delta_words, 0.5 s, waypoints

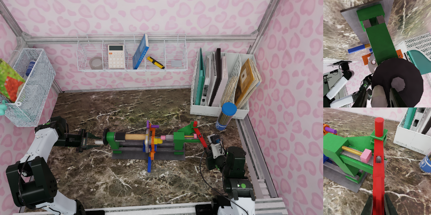R 205 804 335, -32 53 78, 93 1 38, 16. L -295 822 375, 82 54 18, 2 -33 94, 31. Camera 979, 0 82 57, 100 0 0

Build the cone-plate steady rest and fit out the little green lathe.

R right 0 close 2 L right 0 tipaway 1 close 11
